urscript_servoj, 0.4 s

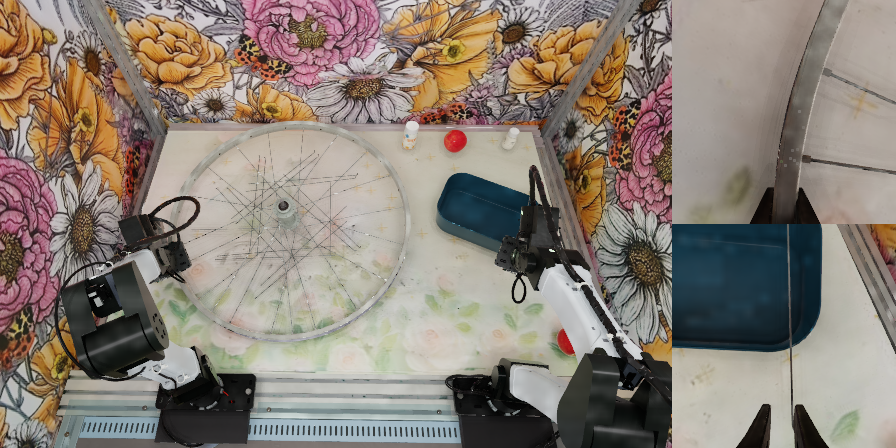R joints -5 68 40 -32 11 15, 279 -362 107, 47 -24 -85, -40 -92 4, 17. L joints 26 88 36 -11 6 0, 296 435 25, 46 12 -88, 41 -91 9, 13. Camera -124 29 928, 51 1 -86, 2 -100 -1
servoj([-0.0899, 1.1791, 0.6926, -0.5625, 0.1904, 0.2574]) # right
rq_move(207) # right
servoj([0.4561, 1.5380, 0.6356, -0.1839, 0.0979, -0.0032]) # left
rq_move(219) # left

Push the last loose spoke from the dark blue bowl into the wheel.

servoj([-0.1506, 1.1770, 0.6602, -0.4816, 0.1186, 0.1897]) # right
rq_move(234) # left
